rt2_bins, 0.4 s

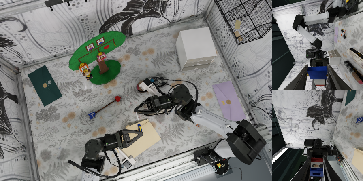R 274 10 261, 1 100 2, 7 2 -100, 31. L 182 36 256, -4 -100 1, 15 -2 -99, 46. Camera 116 69 1112, 27 -9 -96, -31 -95 0

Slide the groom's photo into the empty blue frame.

0 121 129 128 128 128 128 255 128 128 128 128 128 128 253
